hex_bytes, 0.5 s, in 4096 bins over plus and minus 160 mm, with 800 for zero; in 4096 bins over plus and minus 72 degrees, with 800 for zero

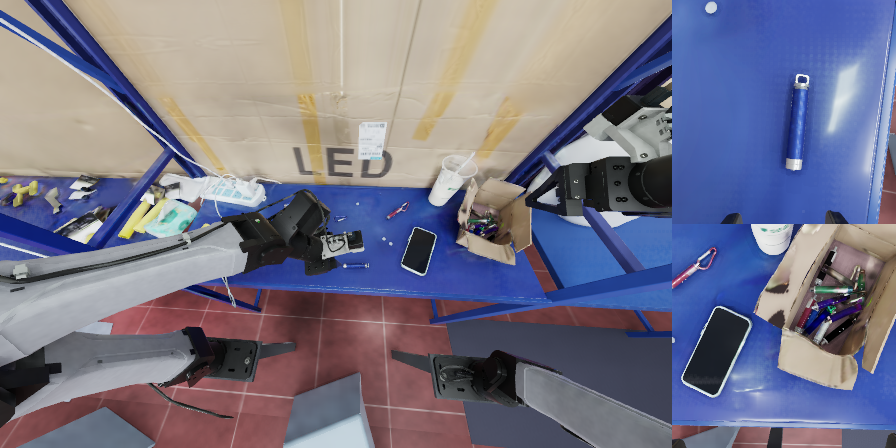R 363 251 193, 0 89 46, 100 2 -4, 92. L -14 463 183, 52 84 14, 11 10 -99, 39. Camera 550, -3 85 52, 100 3 0

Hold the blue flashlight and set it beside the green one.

80080080080080080000087482CB5874374783B9CB
